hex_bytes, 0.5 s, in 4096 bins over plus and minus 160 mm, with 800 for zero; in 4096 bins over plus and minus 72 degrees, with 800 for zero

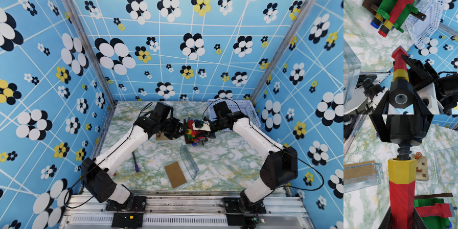R 136 686 431, -75 66 5, -11 -19 98, 26. L 59 624 409, 75 62 22, 35 -66 67, 28. Camera 896, 0 77 64, 100 0 0

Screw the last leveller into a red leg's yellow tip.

7E48167EF800800800FFF8057FE83A7FD802803FFF
